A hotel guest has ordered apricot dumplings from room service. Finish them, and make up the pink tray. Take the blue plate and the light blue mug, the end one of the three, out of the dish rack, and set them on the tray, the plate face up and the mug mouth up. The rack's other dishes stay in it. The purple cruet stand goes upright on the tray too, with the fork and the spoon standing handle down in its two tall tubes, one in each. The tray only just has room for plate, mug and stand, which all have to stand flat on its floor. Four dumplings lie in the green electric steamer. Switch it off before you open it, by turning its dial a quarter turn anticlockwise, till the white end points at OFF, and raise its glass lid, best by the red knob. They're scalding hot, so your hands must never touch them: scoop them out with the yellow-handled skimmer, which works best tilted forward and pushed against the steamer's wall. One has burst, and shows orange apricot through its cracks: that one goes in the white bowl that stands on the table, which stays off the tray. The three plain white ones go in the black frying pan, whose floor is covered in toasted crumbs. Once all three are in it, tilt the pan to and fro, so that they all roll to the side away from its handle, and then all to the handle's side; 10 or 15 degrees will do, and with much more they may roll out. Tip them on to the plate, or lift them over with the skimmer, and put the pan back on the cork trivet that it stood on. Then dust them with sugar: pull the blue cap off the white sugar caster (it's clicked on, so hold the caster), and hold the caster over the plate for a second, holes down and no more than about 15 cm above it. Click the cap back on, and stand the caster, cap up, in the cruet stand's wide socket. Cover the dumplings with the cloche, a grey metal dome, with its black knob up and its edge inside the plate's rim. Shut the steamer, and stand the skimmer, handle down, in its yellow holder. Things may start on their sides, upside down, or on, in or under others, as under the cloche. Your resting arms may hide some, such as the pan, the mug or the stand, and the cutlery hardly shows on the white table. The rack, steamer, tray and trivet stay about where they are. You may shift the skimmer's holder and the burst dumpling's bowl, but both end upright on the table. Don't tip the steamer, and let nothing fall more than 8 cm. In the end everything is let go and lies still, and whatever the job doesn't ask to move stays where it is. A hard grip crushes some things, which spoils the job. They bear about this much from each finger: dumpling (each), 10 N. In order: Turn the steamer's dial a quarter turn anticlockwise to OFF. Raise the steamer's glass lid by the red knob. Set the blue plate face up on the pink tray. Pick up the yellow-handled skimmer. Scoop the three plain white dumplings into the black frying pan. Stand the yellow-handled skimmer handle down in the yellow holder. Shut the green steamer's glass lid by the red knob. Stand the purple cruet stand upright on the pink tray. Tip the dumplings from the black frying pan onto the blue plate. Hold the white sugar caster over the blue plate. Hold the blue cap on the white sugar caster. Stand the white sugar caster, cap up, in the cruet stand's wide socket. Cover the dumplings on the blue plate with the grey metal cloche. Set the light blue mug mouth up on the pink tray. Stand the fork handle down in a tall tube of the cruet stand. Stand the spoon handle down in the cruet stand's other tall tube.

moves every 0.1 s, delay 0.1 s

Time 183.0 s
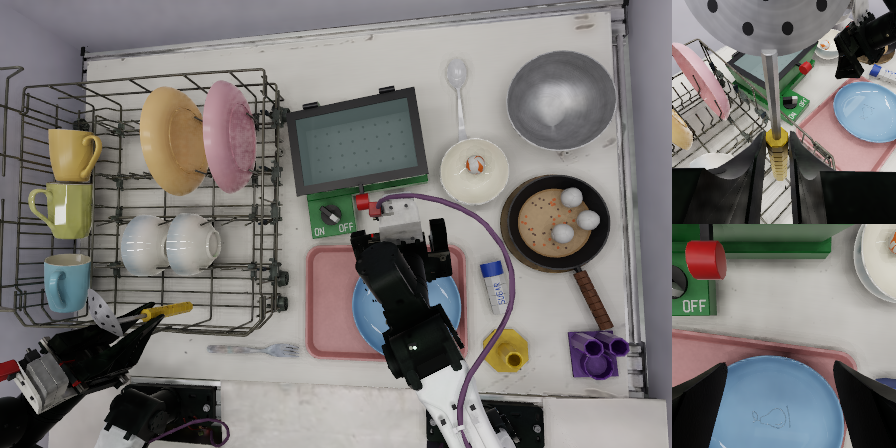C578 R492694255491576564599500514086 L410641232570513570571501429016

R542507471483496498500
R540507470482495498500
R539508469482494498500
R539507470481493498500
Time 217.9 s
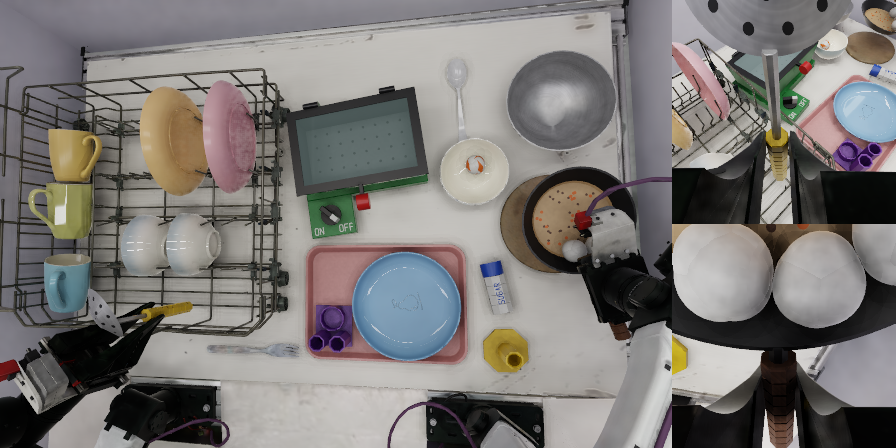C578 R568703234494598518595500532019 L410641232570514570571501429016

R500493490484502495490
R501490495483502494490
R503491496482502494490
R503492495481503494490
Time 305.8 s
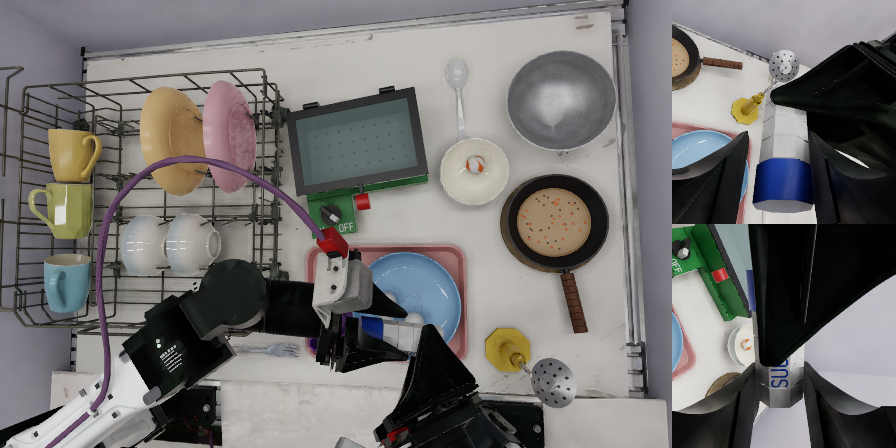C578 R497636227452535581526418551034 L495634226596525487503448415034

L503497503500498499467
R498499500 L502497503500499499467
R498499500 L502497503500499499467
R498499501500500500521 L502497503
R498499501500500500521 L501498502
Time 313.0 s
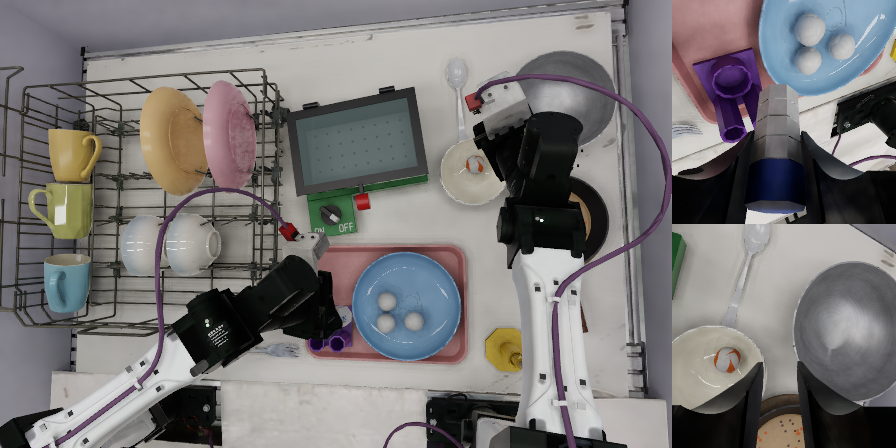C578 R533687299489565575590476535027 L460691224536593504593464490034

R512496518504508501500 L481535491492495512490
R511493516505507500500 L484531493493495511490
R511490517505506500500 L485529494493495510490
R511489517505506500500 L484530493493495510490
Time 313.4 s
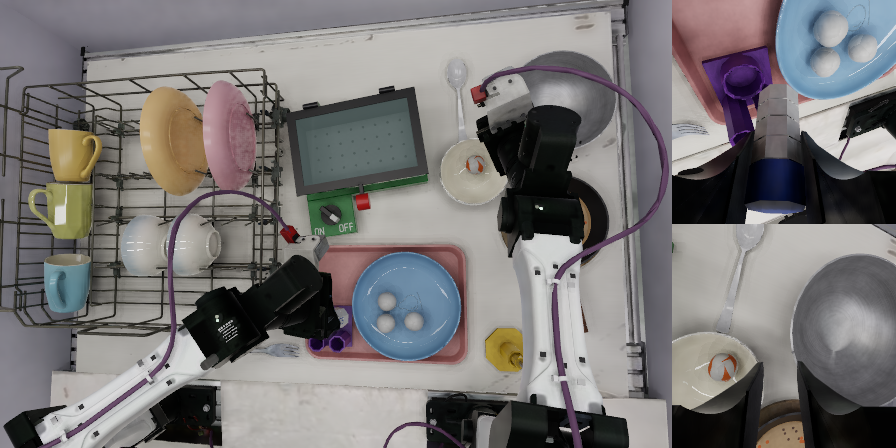C578 R534692301490566574592478532027 L459695223533594502594467492034

R511490517505506500500 L483530493493495510490
R510491516505506500500 L483530492493495511490
R509489514505505500500 L484527493493495510490
R509486514506505500500 L484524493494495510490
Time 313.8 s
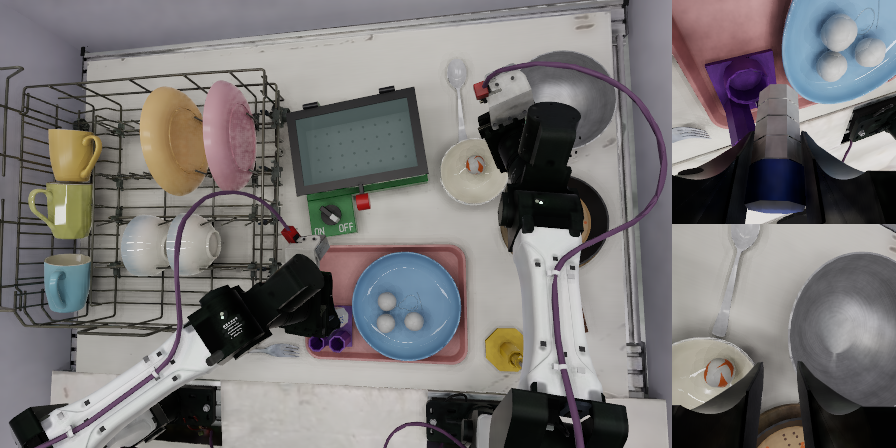C578 R535694302491567574593479531027 L458698223532595502595468494034

R509484513506505499500 L484522493494496509490
R509483513506504499500 L484521493494496509490
R508484512505504499500 L484521493494496509490
R508484512505504499500 L484521492494496509490
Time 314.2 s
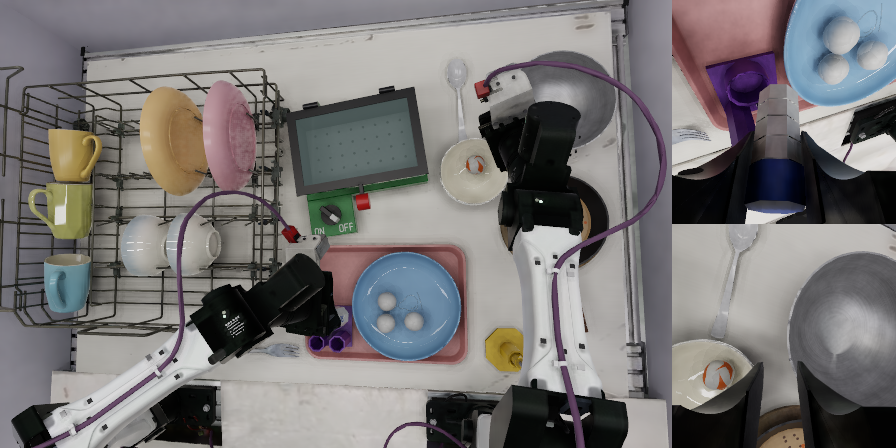C578 R535694303492567574593479530027 L458699223531595501595469494034

R507486510505504499500 L486519492494497509490
R505491506503503499500 L489512494496498507490
R503497502 L493505496497499504490
L495500497
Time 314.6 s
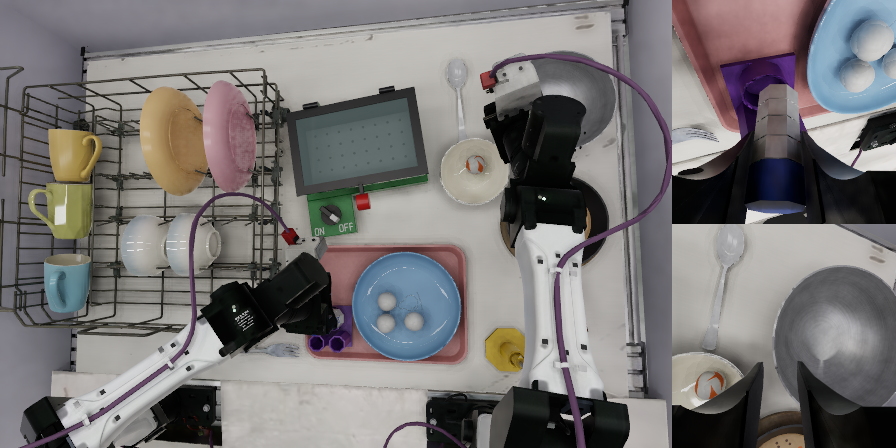C578 R537690305494564577594477526027 L455704222525597498597475498034

L497499498
L498499498
L500499499
L500498499
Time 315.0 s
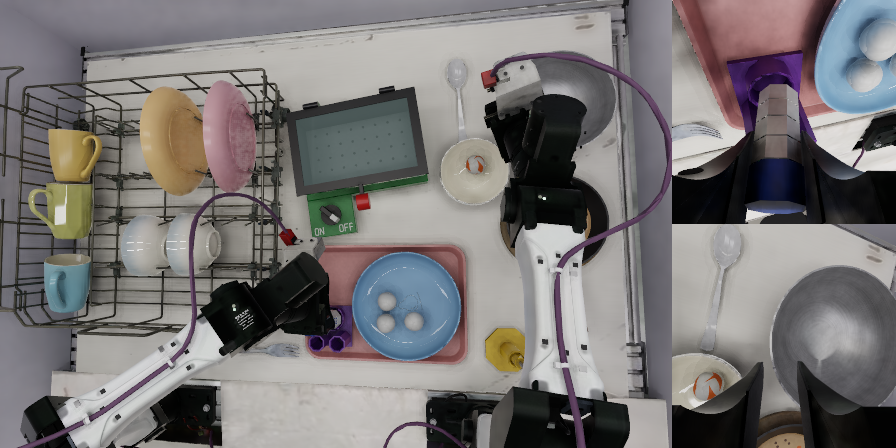C578 R537690305495563577594476525027 L454704222524597497597476499034

L501498500
L501498500
hold
L501498500
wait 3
L502501501501500499490
L504502501502499498490
L502506500
L501508500
L501506502
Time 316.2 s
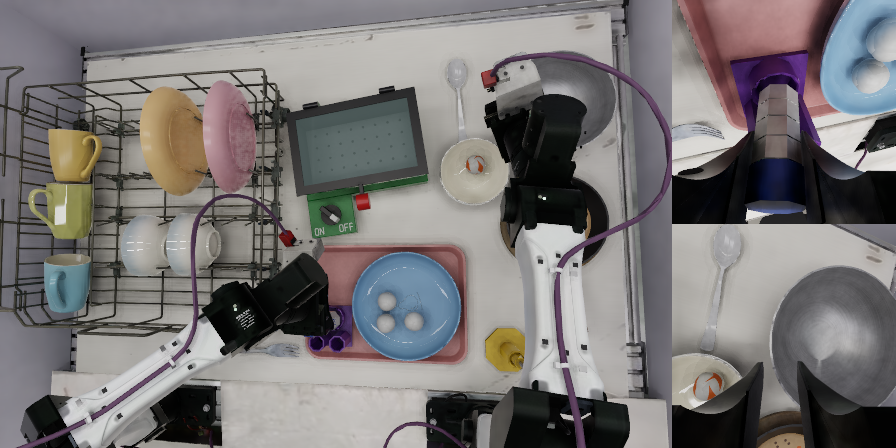C578 R537690305495563577594476525027 L453706221523597496597477499034

L501502503502499498490
L499500502
L498498502
L497499501
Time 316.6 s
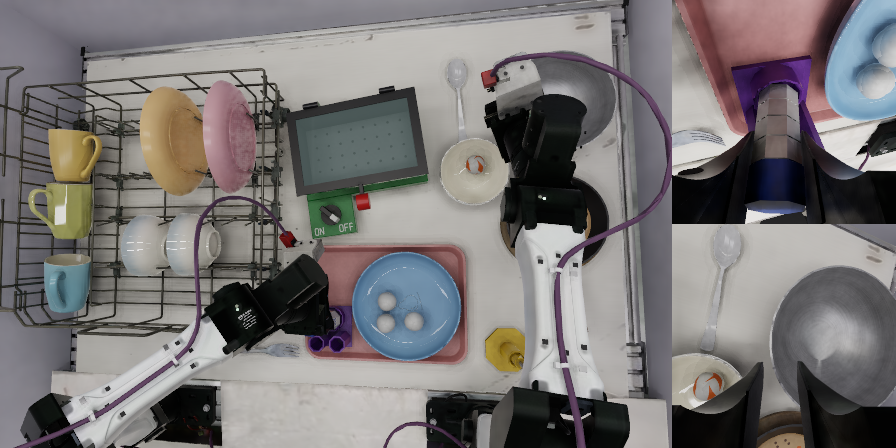C578 R537690305495563577594476525027 L453707221523597497597477499034

L496499502
L495501501501499501490
L493503500500499503490
L492504498500499506490
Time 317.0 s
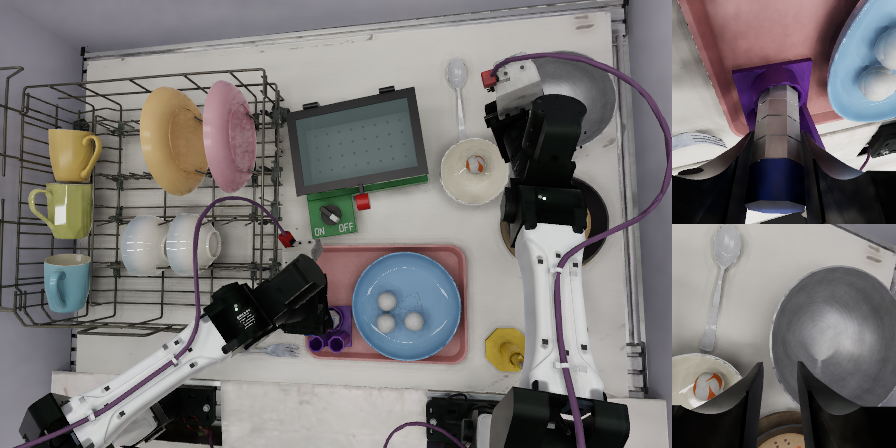C578 R537690305495563577594476525027 L453708221524597498597476500034

L491505497499499510490
L495505498500499512490
L497505499500499515490
L501505499500500516490
L503505499500500516490
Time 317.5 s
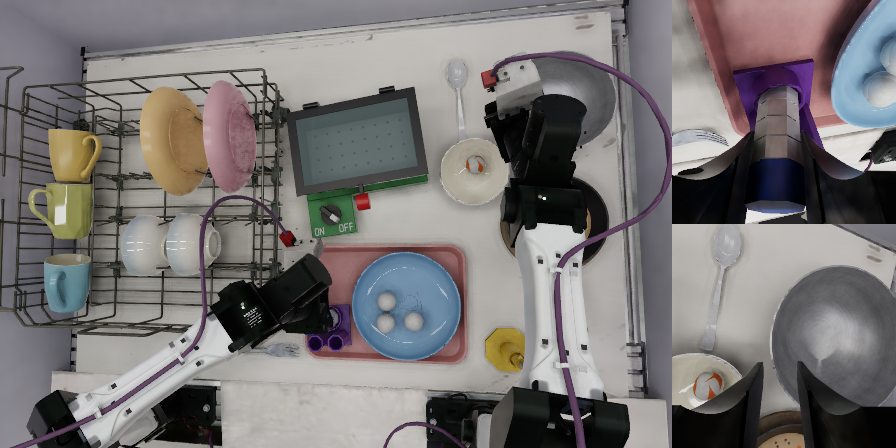C578 R537690305495564577594476525027 L453708221515599498599485500034

L502504499500500513490
L503503500501500510490
L504502500501500509490
L507502501501500508490
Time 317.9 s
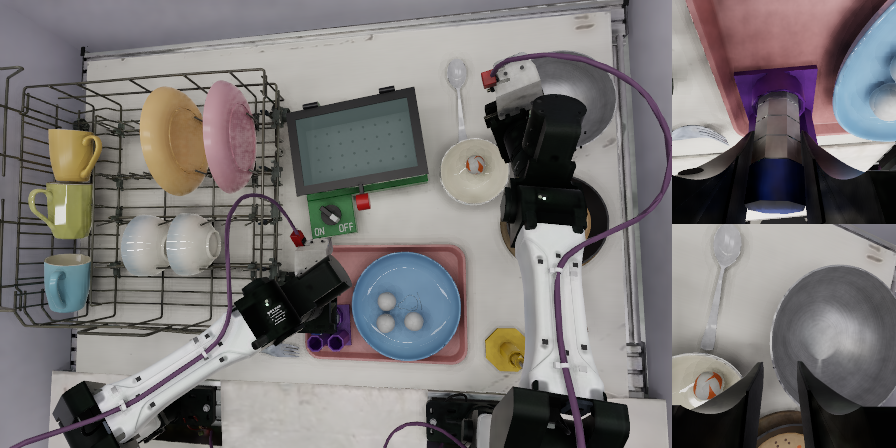C578 R537690305495564577594476525027 L454709221506600498600494500034

L508502501501500507490
L505502500501500505490
L504502500
L504501500
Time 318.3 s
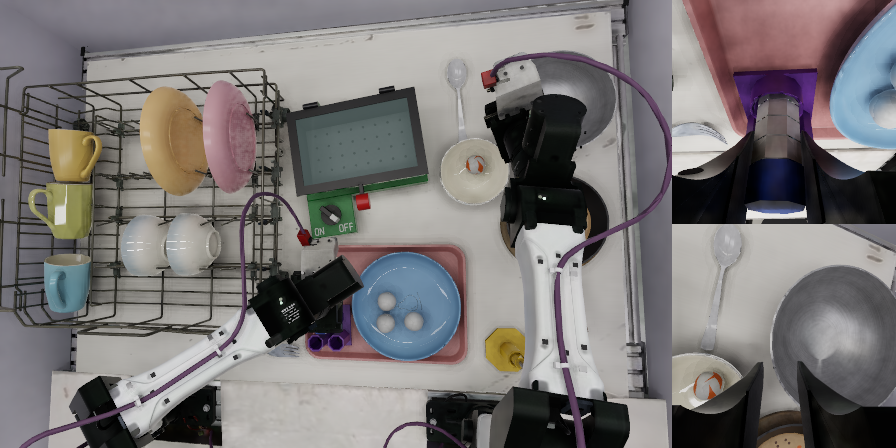C578 R537690305495564577594477525027 L455710222501600498600499500034

L504501500
L504501500
L503501500
L503501500
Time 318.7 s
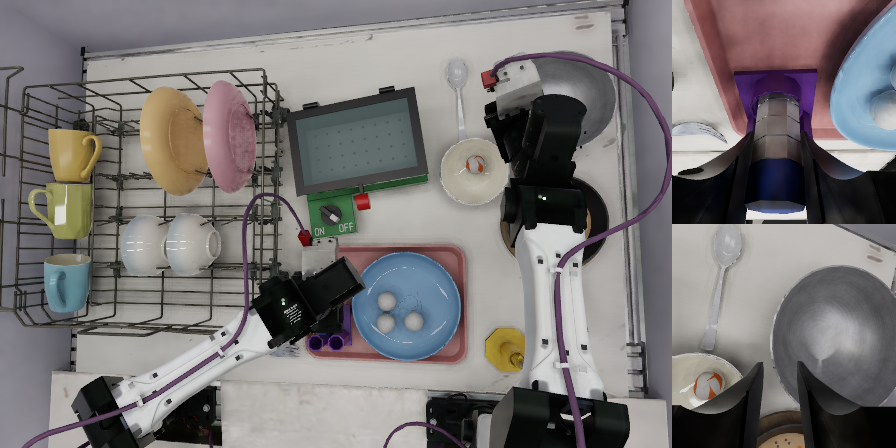C578 R537690305495564577594477525027 L455710222499600498600501500034

L503500500
L502500500
L502500500
hold
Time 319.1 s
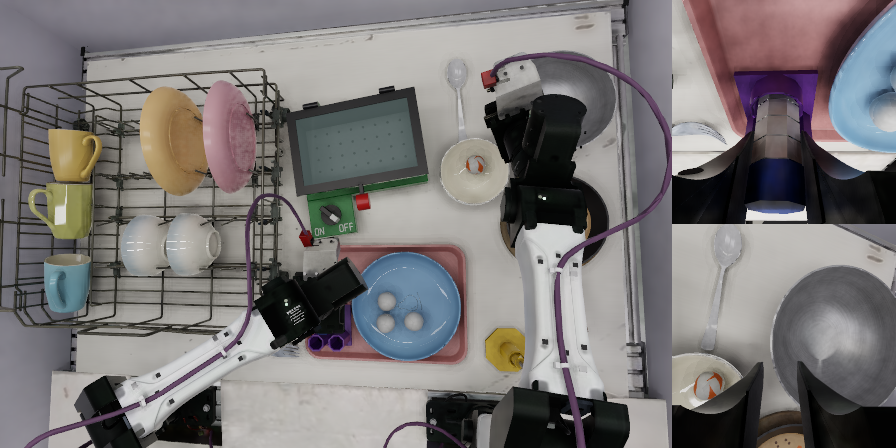C578 R537690305495564577594477525027 L455710222498600499600502500034

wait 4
L502501501
L502503501
L501505500
L500507500
L500506500
L499505500
L499505500
L499505500
L499505500500500500515
L499505500500500500515
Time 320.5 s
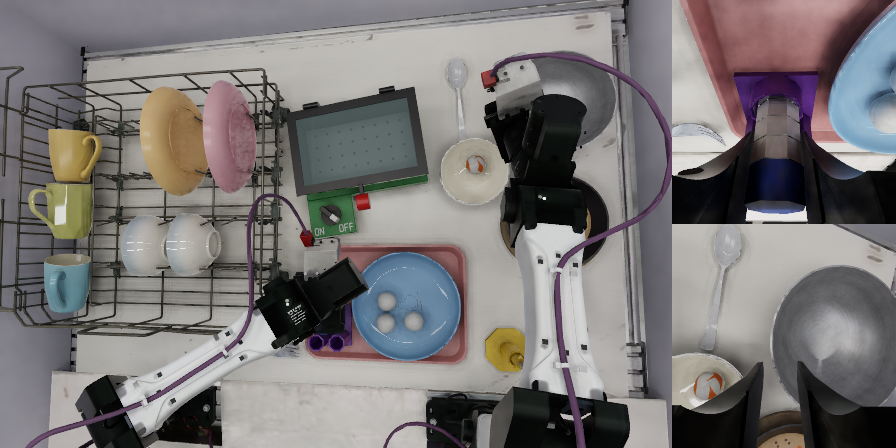C578 R537690305495564577594477525027 L456710222499600499600501500034

L499505500500500500514
L496505498
L494504496
L494502497
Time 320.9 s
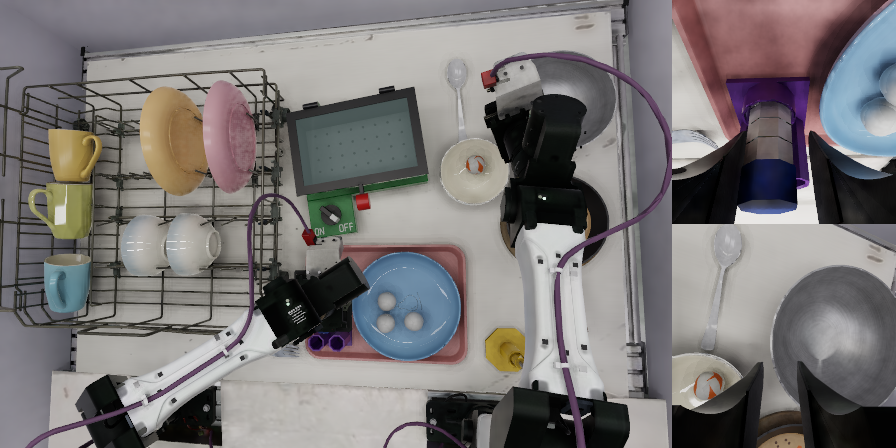C578 R537690305495564577594477525027 L457711222501600500600499500048

L496501498
L491489495497500504500
L486479491496500506500
L490463494497500505500
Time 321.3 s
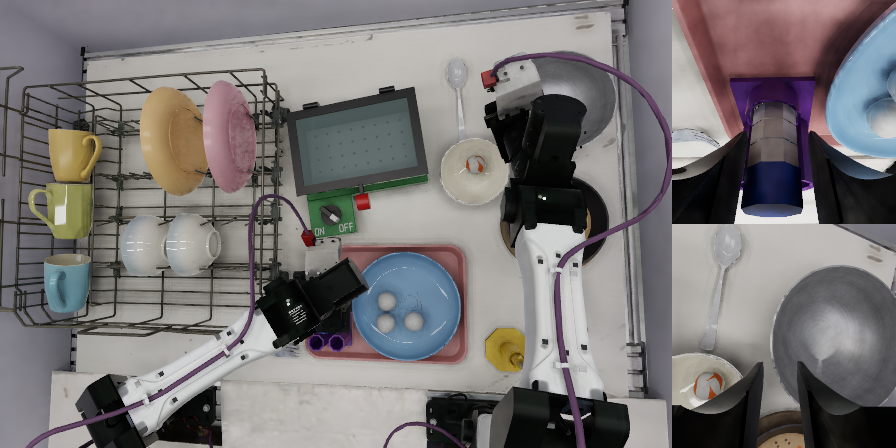C578 R537690305495564577594477525027 L455712221499600499600501500048

L499449499499500501500
L506448504502500497500
L505456503502500496500
L499470500
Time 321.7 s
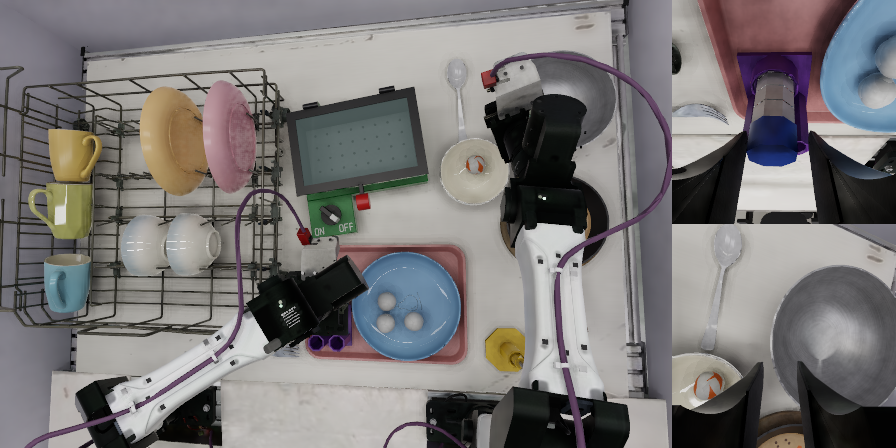C578 R537690305495564577594477525027 L456702222498600498600502500048

L497477499
L498480500
L499481500
L500481501502500498500
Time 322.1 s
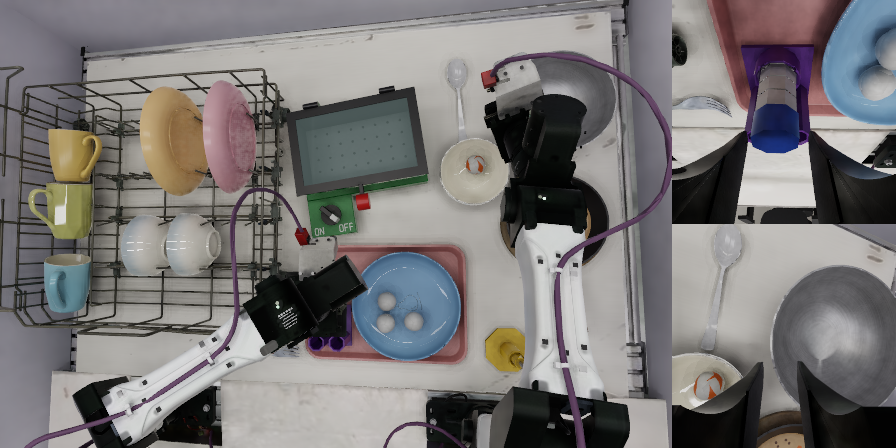C578 R537690305495564577594477525027 L456700221497600497600503500048

L501481501502500497500
L501483502502500497500
L500487501
L500492501
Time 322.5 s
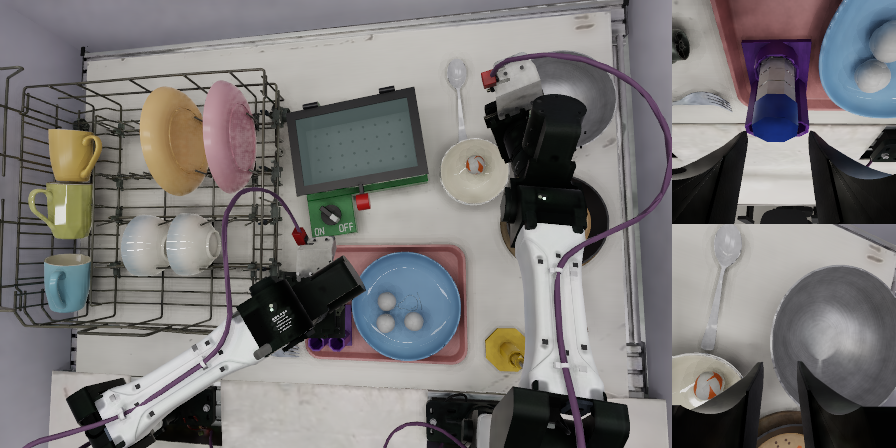C578 R537690305495564577594477525027 L456696222499600499600501500048

hold
L500502501
L500503501
L500503501
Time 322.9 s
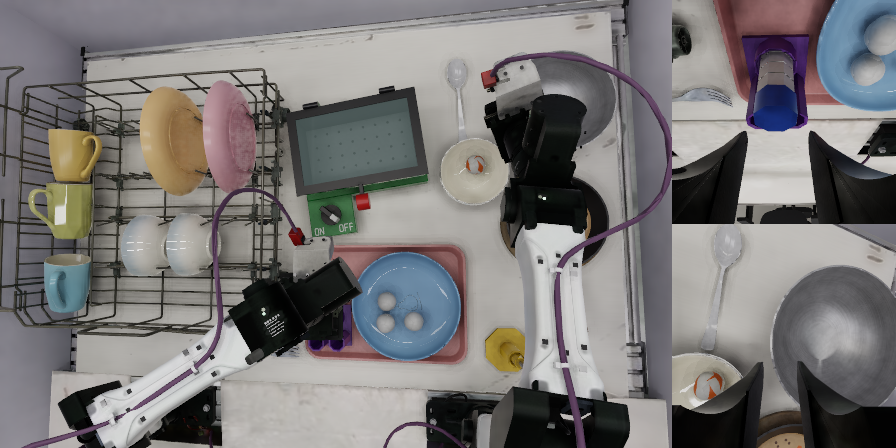C578 R537690305495564577594477525027 L456694222500600499600500500048

L500503501
L500503501
L500503500
L500503500
L500503500
L500503500
R500505507502500500500 L500503500
R500511513504500500500 L500503500
R500522516503500500500 L500503500
R499531516 L500503500
R498529513501499500500 L500503500
R498525510 L500503500
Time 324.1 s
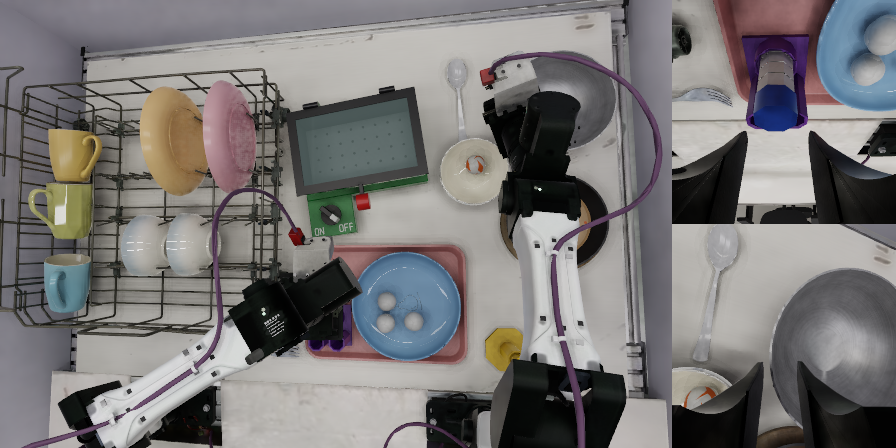C578 R538697309495563577594476525027 L456694222500600499600500500048

R498518506 L500503500
R497513504501500500500 L500503500
R497509502 L499503500
R498507500 L499502500
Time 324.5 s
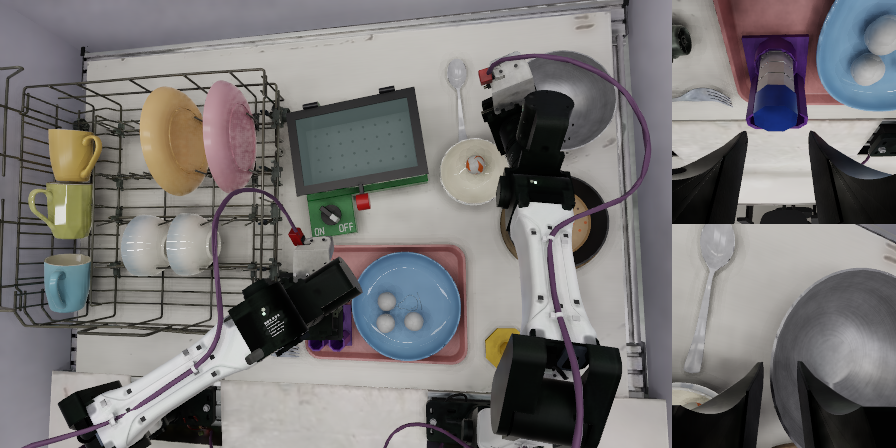C578 R538702311495563577594476525027 L456694222500600499600500500048

R498506499 L499502499
R498505499 L500502499
R498504499 L500502499
R498505499
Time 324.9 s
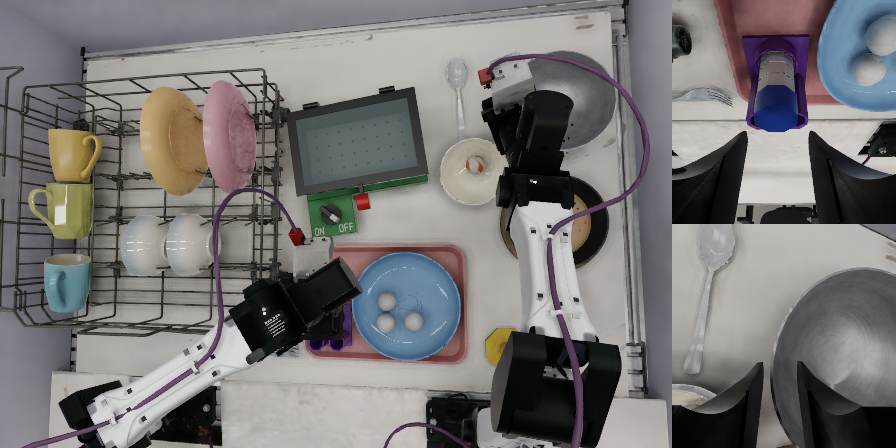C578 R538703311495563577594476525027 L456695222499600499600501500048

R498505498500500501474
R498506498499500501474
R498506497499500501484
R499504498
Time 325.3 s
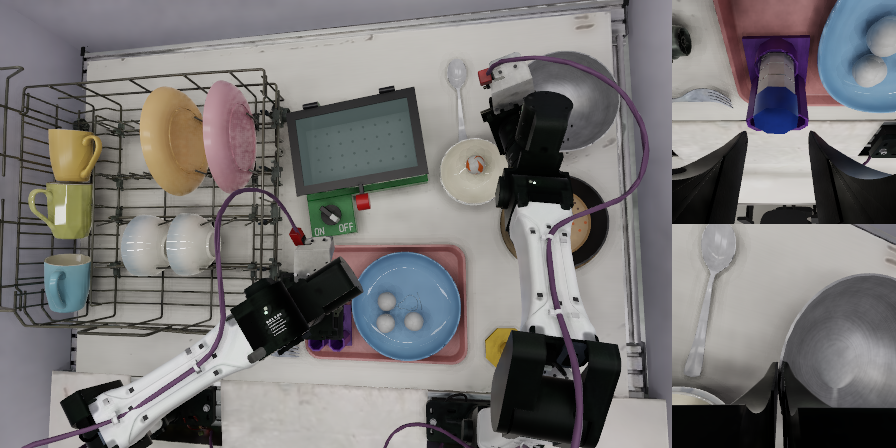C578 R538703312494562578594477525003 L456695222499600499600501500048

R499504498
R499504497
R499501493496500500498
R498497489494500501498
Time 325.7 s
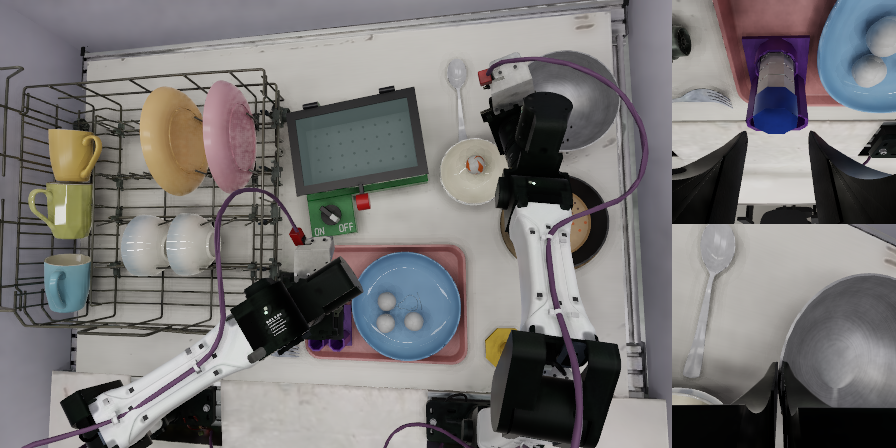C578 R538703312495562578594476525003 L456695222499600499600501500048

R498484489494500501498
R498472489494500501498
R499458492495500500498
R499445496499500500498
R500439501504500499498
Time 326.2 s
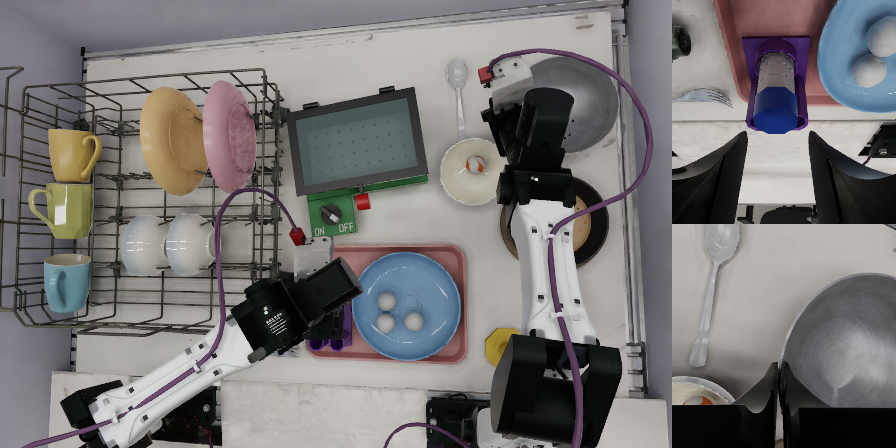C578 R537702309494569572594480527003 L456695222499600499600501500048

R501434507508500498498
R502436510511499498498
R502440513513499497498
R502445512513499497498
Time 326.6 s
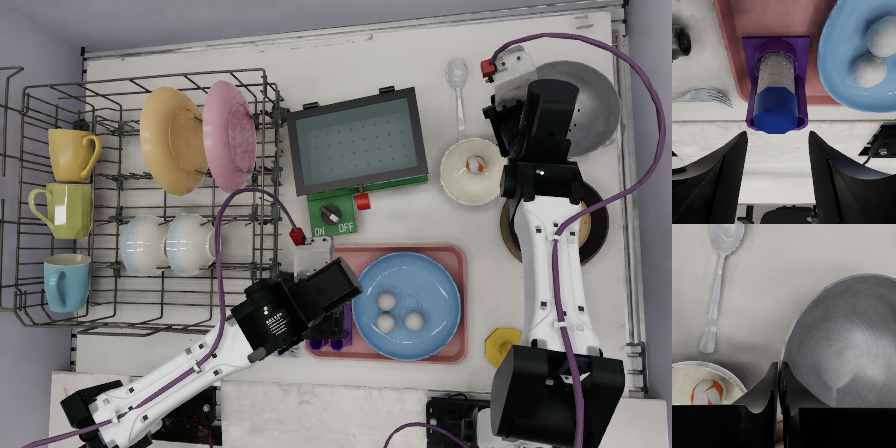C578 R537698308494571570595482527003 L456695222499600499600501500048

R502448511512499497498
R502449512512499497498
R502449512512499497498
R502450513513499497498
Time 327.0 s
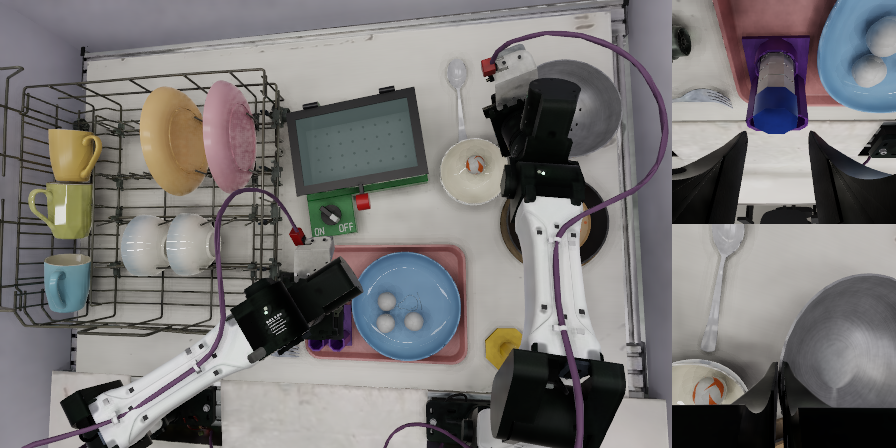C578 R537695308494570571595482526003 L456695222499600499600501500048

R502461510510499497498
R501479506506499498498
R501498503
R500510501
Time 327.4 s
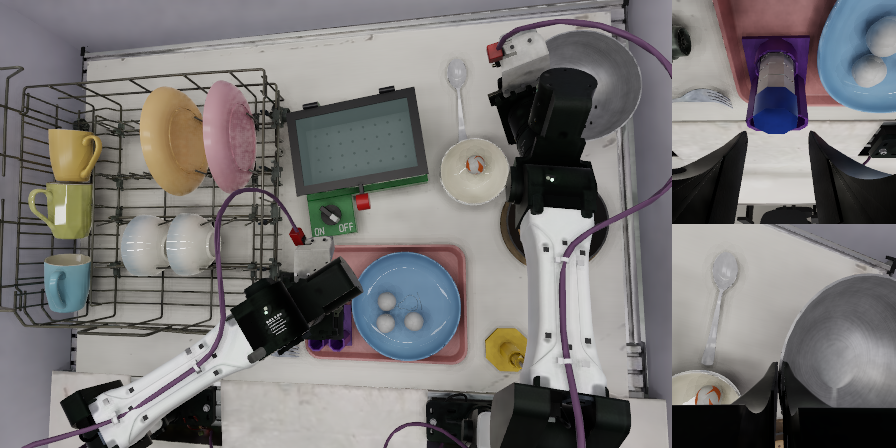C578 R538683311495562578594477524003 L456695222499600499600501500048

R500512500
R500512500
R500512500
R500512500
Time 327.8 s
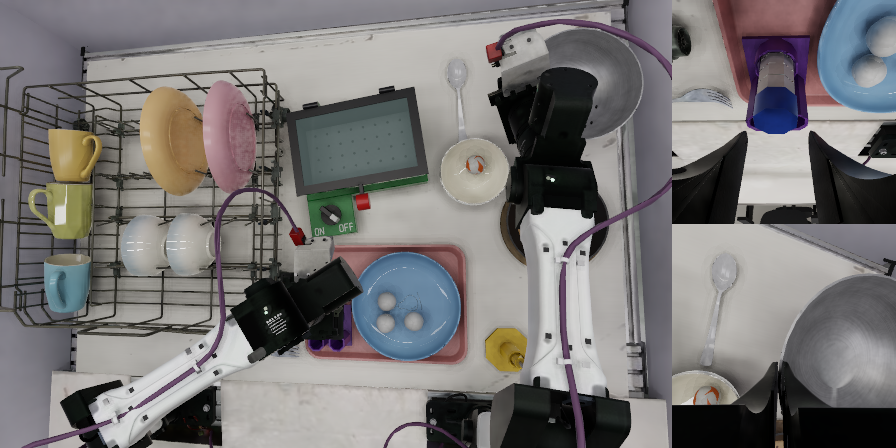C578 R538682311495562578594477525003 L456695222499600499600501500048

R500512500
R500511499
R500509498
R500506498
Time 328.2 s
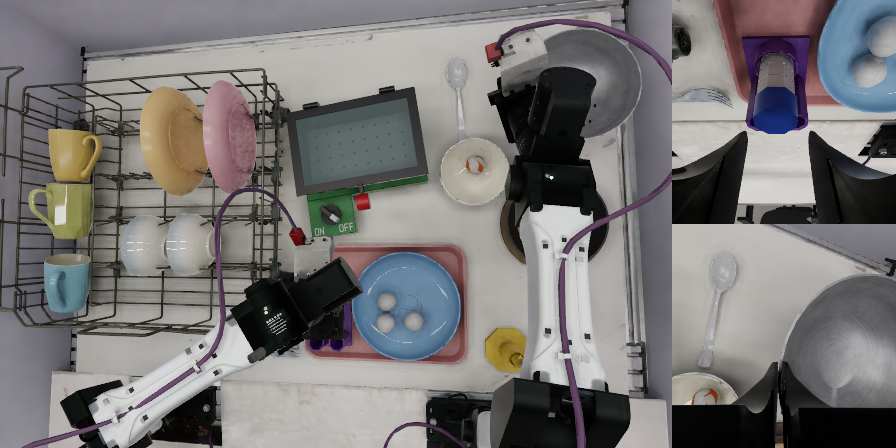C578 R538684312495563578594477525003 L456695222499600499600501500048

R500503498
hold
hold
hold
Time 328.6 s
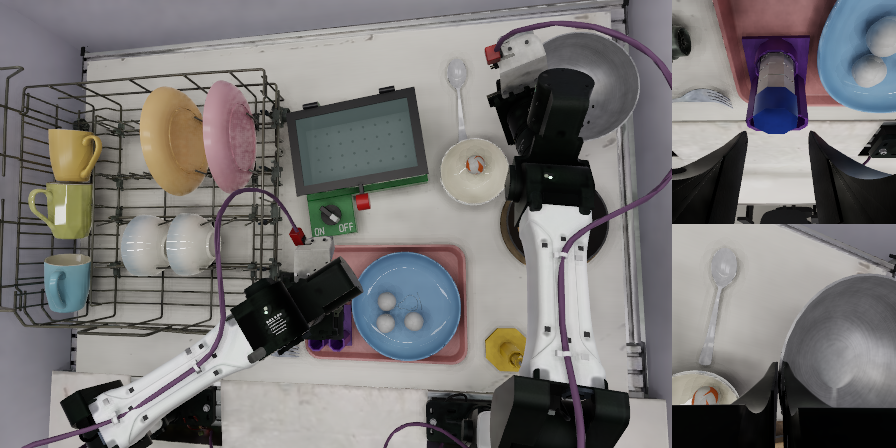C578 R538685311495563577594477525003 L456695222499600499600501500048

hold
R492495489497502502498
R485490478495504504498
R476481470495503506498
R470470464496503507498
R470456464499503508498
R479458472501503506498
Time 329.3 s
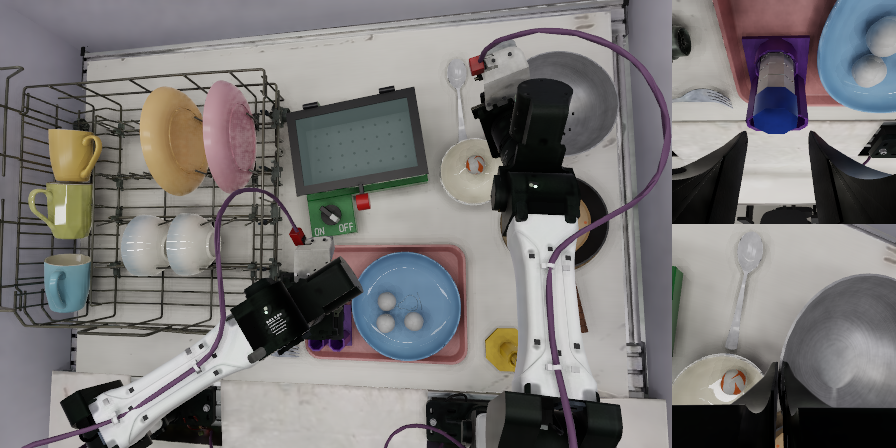C578 R529683304491567573595483527003 L456695222499600499600501500048

R481462472499504510498
R480470469496505515498
R483479472494504514498
R482476475494505518498
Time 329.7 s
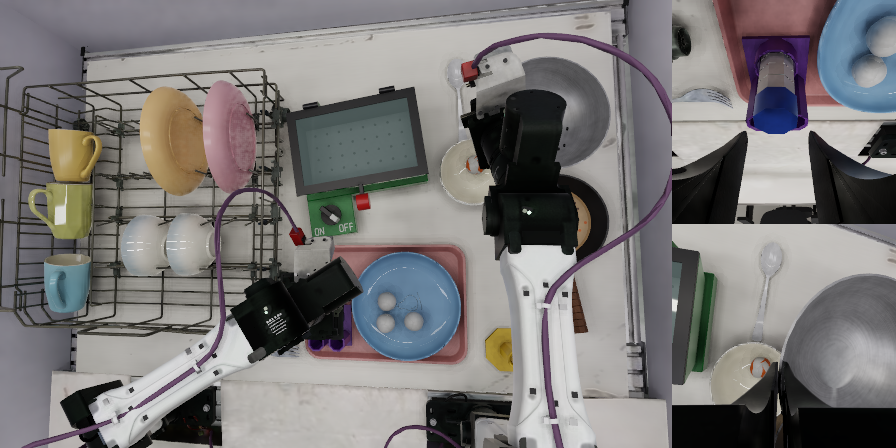C578 R524675298488567573597491524003 L456695222499600499600501500048

R482471478494505522498
R482466479493506527498 L505492507502500494524
R484458480494507529498 L511483514505500488524
R486455481494508529498 L513471522507499483517
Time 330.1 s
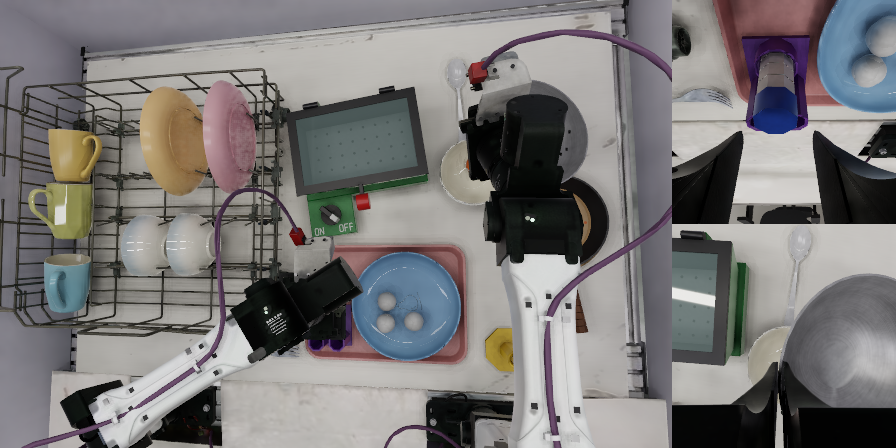C578 R519673294478569569597511520003 L457695222501600499600499500070

R488456480493508528498 L514459527510499478500
R489461481494507524498 L510456527510499479500
R487462481494506524498 L511452528511499478500
R486464480493506524498 L511453526511499478500
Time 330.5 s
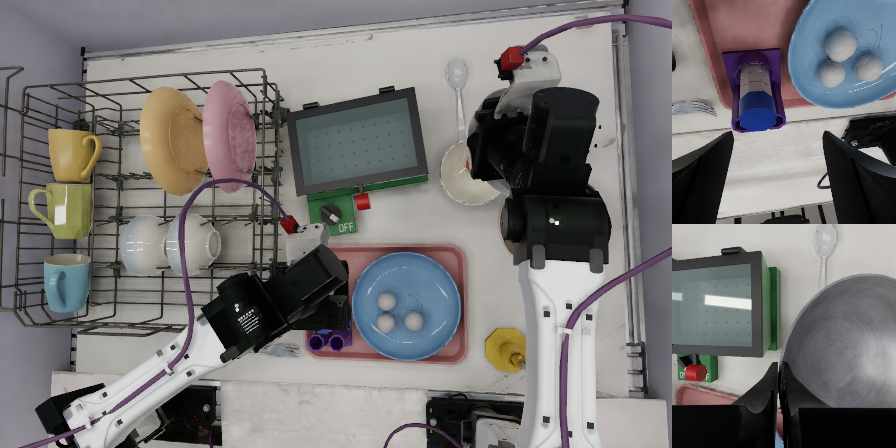C578 R517667292470568567595530512003 L460688228516599505599484502071

R488465481494505522498 L511459524509500481500
R487463483494505523498 L512456526510499479500
R487463483493505524498 L512452527511499478500
R487465483493505522498 L513452526512500479500
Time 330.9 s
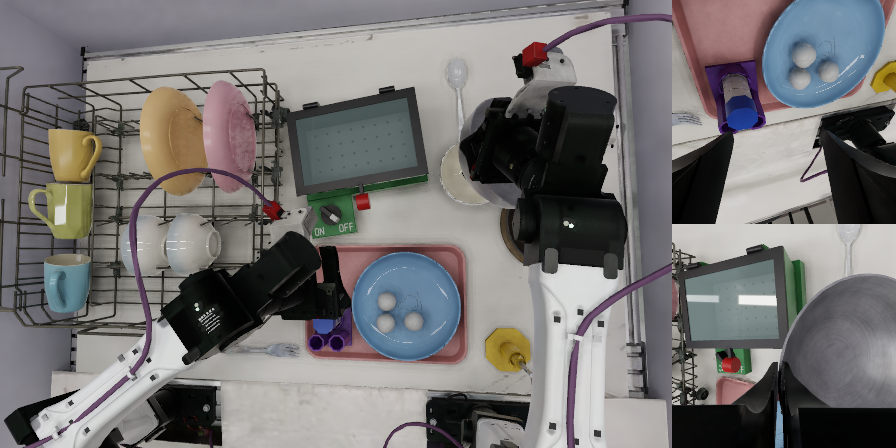C578 R515663290462566565589546505003 L462680234530595511595469504071

R486467484492505523498 L513447528513500477500
R485470484491505524498 L513444529514500476500
R486473484491504522498 L513447527513500477500
R486473485491505523498 L513443528514499476500
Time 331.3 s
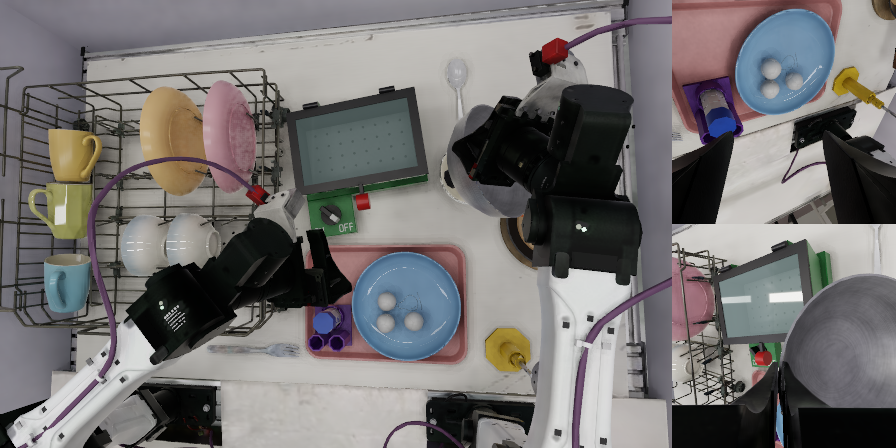C578 R512658288454563563579561497003 L464669242547586520587452504071

R486474486490505524498 L513441528515499475500
R487475487490504523498 L512444526514499477500
R486477487489504524498 L511442528514498476500
R485479487487504525498 L511441528514498476500
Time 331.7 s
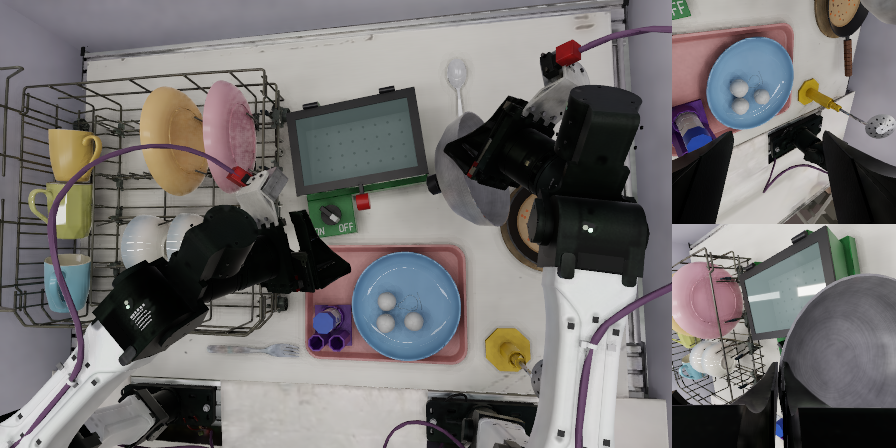C578 R509655287448559561569572489003 L466659249560575528578438500071

R486481487488503523498 L510446524512498478500
R485484488486503524498 L508446524512498478500
R486487488485503524498 L506447522512498479500
R487490489485502523498 L504450519511498481500
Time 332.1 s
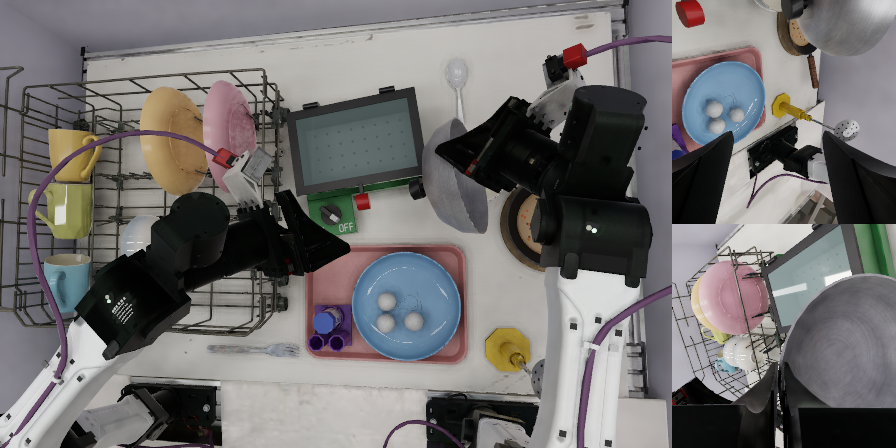C578 R506652286442555559556580480003 L469651256569563534568427498071

R487493489482502525498 L502456516510498484500
R487495489479503528498 L501460513509498486500
R486496489476503530498 L500466508508499489500
R486496489475503531498 L500470505507499491500
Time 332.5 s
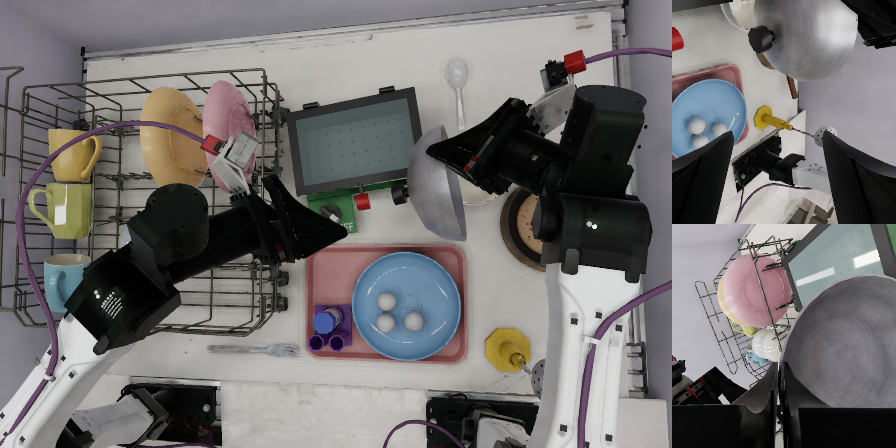C578 R504651285436552556544585471003 L469647260573557538562422496071

R487493489475502531498 L499472503506500492500
R488491489474502532498 L499473502506500493500
R489489488473501532498 L499474502506500493500
R490489488472501532498 L499474502506500493500
